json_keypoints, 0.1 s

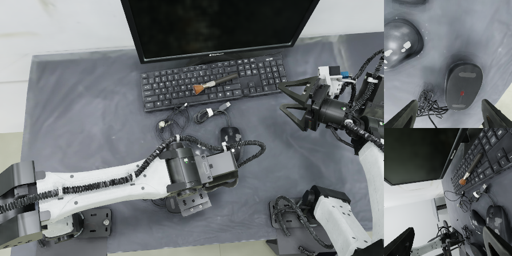R 254 -230 187, 52 77 -36, -21 -29 -93, 83. L 71 1 83, 1 -5 -100, -95 -30 1, 79. Camera -16 -2 821, 31 -1 -95, -5 -100 0
{"right": {"points": [190.8, -322.8, 229.4, 264.4, -215.0, 235.0, 242.9, -244.8, 138.4]}, "left": {"points": [69.9, 6.7, 203.0, 23.5, -14.0, 83.5, 118.1, 15.5, 82.8]}}

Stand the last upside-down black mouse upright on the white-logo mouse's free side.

{"right": {"points": [190.9, -322.8, 229.4, 264.4, -214.9, 235.1, 242.8, -244.8, 138.2]}, "left": {"points": [60.8, 4.9, 198.4, 13.9, -19.5, 79.6, 112.4, 0.2, 79.1]}}
